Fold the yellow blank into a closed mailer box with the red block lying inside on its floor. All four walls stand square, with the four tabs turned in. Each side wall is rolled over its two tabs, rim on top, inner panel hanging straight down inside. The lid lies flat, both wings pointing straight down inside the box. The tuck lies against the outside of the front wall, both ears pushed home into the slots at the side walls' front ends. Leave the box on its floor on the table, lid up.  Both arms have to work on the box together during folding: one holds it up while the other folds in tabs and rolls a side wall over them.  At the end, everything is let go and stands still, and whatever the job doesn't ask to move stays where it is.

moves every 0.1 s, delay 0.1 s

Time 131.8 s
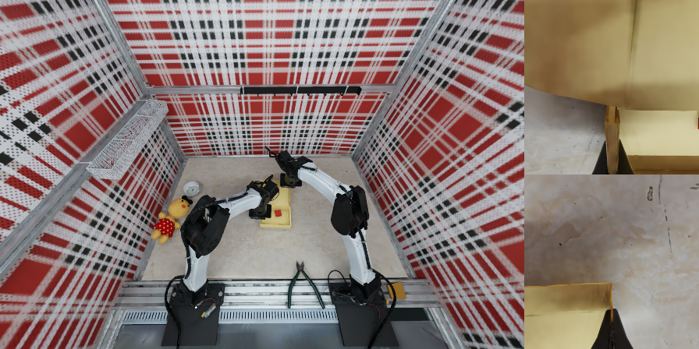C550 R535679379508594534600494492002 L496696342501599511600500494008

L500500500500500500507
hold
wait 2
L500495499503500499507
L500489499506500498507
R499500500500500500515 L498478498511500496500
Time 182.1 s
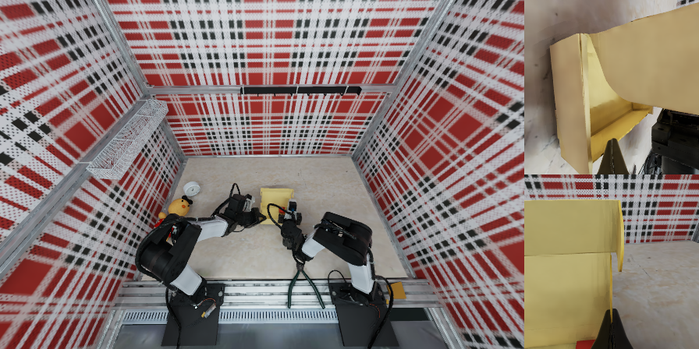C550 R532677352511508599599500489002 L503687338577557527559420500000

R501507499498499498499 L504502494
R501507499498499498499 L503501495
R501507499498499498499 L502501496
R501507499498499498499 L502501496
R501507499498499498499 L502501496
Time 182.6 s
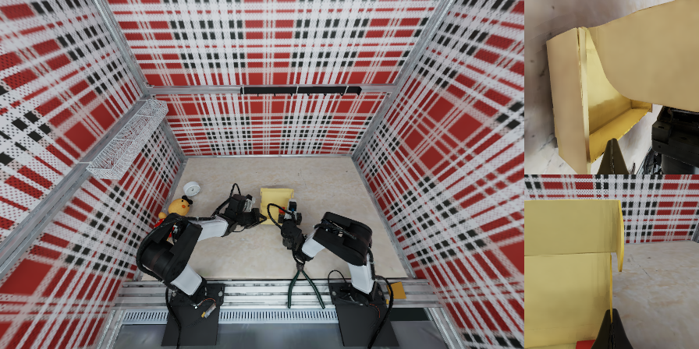C550 R532677352511508599599500489002 L503688337578557526559419500000

R501507499498499498499 L502501496
R501507499498499498499 L502500497
R501507499498499498499 L502500497
R501507499498499498499 L502500497
R501508499498499498499 L501500498
R501507499498499498499 L501500498
R501507499498499498499 L501500498
R501507499498499498499 L501500498
R501507499498499498499 L501500498
R501507499498499498499
R501507499498499498499
R501507499498499498499
R501507499498499498499
R501507499498499498499
R501507499498499498499 L500501500
R501507499498499498499 L500503500
R501507499498499498499 L500504499
R501507499498499498499 L500505498
R501507499498499498499 L500505498
R501507499498499498499 L500505498
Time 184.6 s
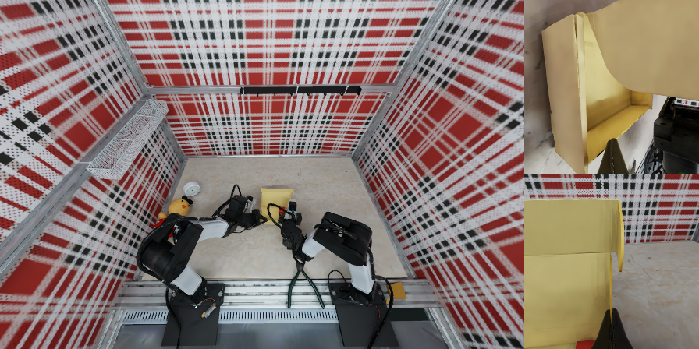C550 R532677352511508599599500489002 L503689335579557524559419500000

R501507499498499498499 L500503499
R501507499498499498499 L499504498
R501507499498499498499 L499504498
R501507499498499498499 L499503499
R501507499498499498499 L499503499
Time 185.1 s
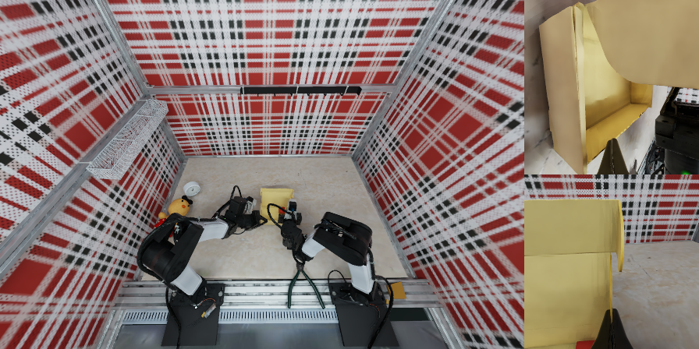C550 R532677352511508599599500489002 L504689335579556525558419498000

R501507499498499498499 L499503500
R501507499498499498499 L498503500
R501507499498499498499 L498503500
R501507499498499498499 L498503500
R501507499498499498499 L498503500
R501507499498499498499 L498503500
R501507499498499498499 L498503500
R501507499498499498499 L498503500
R501507499498499498499 L498503500
R501507499498499498499 L498503500
R501507499498499498499 L498503500
R501507499498499498499 L498503500
R501507499498499498499 L499503500
R501507499498499498499 L499503500
R501507499498499498499 L499502500
R501507499498499498499 L499502499
R501507499498499498499 L499502499
R501507499498499498499 L499502500
R501507499498499498499 L499502499
R501507499498499498499 L499502499
R501507499498499498499 L499502500
R501507499498499498499 L499502500
R501507499498499498499 L499497500
R501507499498499498499 L499492499
R501507499498499498499 L499490500
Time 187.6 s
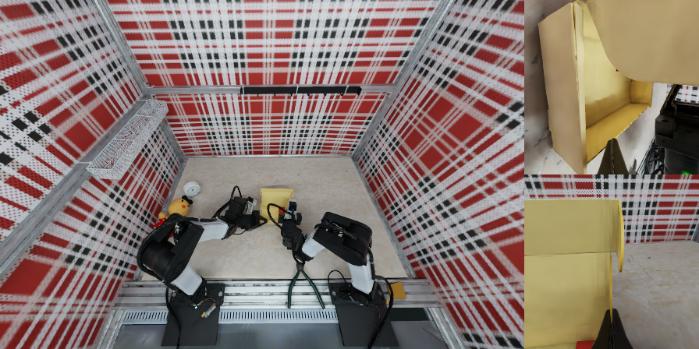C550 R532677352511508599599500489002 L504689334579556524558418499000

R501507499498499498499 L499487502
R501507499498499498499 L501487508
R501507499498499498499 L504484515504500499500
R501507499498499498499 L506483519506500497500
R501507499498499498499 L506487518507500497500
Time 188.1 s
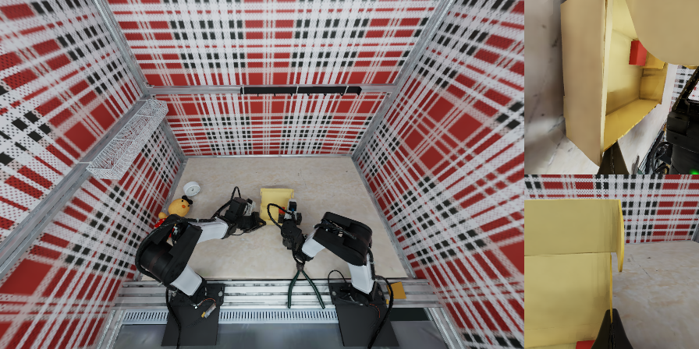C550 R532677352511508599599500489002 L502691333577561522561421504000

R501507499498499498499 L505493514506501497500
R501507499498499498499 L505495514506501497500
R501507499498499498499 L504494512507500497500
R501507499498499498499 L503495511506500498500
R501507499498499498499 L502494508506500498500
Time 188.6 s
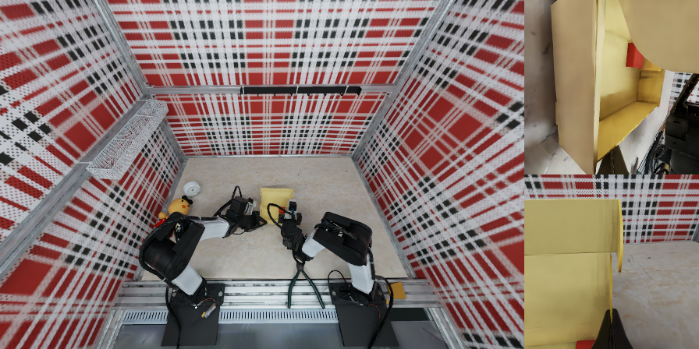C550 R532677352511508599599500489002 L503691334578559521560420503000

R501507499498499498499 L502494507506500498500
R501507499498499498499 L502494506505500498500
R501507499498499498499 L501494505505499499500
R501507499498499498499 L501495505504499499500
R501507499498499498499 L501495505504499499500
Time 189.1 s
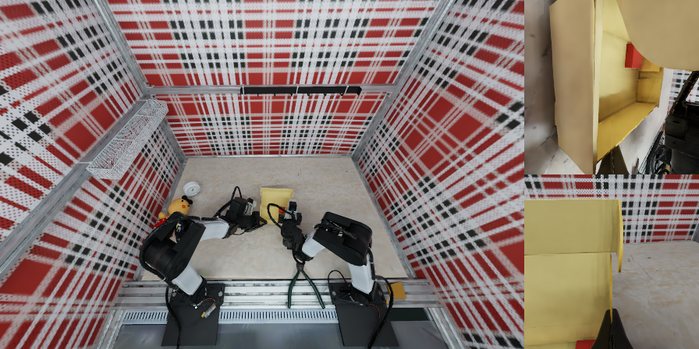C550 R532677352511508599599500489002 L503691334578558522560420502000

R501507499498499498499 L501495505503499499500
R501507499498499498499 L501494505503499499500
R501507499498499498499 L501494505503499499500
R501507499498499498499 L501495505503499499500
R501507499498499498499 L501494505503499499500
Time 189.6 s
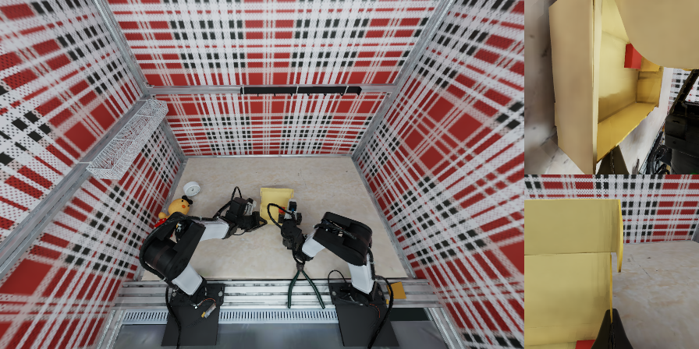C550 R532677352511508599599500489002 L503691334578558523559419501000

R501507499498499498499 L501494505
R501507499498499498499 L501494505
R501507499498499498499 L501495505
R501507499498499498499 L501495505
R501507499498499498499 L501494505
R501507499498499498499 L501495505
R501507499498499498499 L501495505
R501507499498499498499 L500495505
R501507499498499498499 L501495505
R501507499498499498499 L501495505
R501507499498499498499 L501495505
R501507499498499498499 L501495505
R501507499498499498499 L501494505
R501507499498499498499 L501495505
R501507499498499498499 L500495505
R501507499498499498499 L501495505
R501507499498499497499 L501495505
R501507499498499498499 L501495505
R501507499498499498499 L500488503503502499500
R501507499498499498499 L500482502504505499500
R501507499498499498499 L500475501504505499500
R501507499498499498499 L501469502504504498500
R501507499498499498499 L503467505504503497500
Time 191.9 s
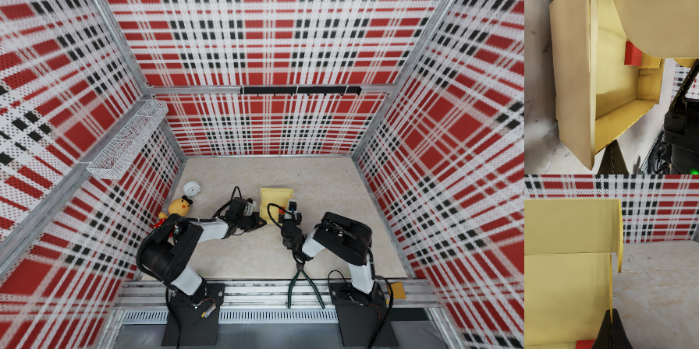C550 R532677352511508599599500489002 L503690333577559522561421500000

R501507499498499498499 L504470507503503497500
R501507499498499498499 L505478511502503498500
R501507499498499498499 L505484515502503498500
R501507499498499498499 L504487513502503497500
R501507499498499498499 L503493512502503497500
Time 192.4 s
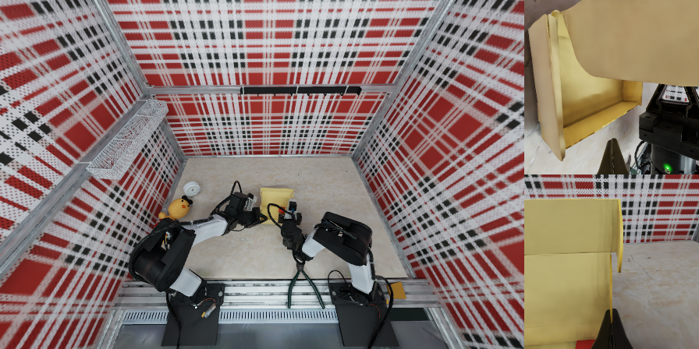C550 R532677352511508599599500489002 L504683336578558524560420498000

R501507499498499498499 L503497509501503498500
R501507499498499498499 L505497510501503497500
R501507499498499498499 L506494513502503497500
R501507499498499498499 L505492511502503496500
R501507499498499498499 L504493510503503496500
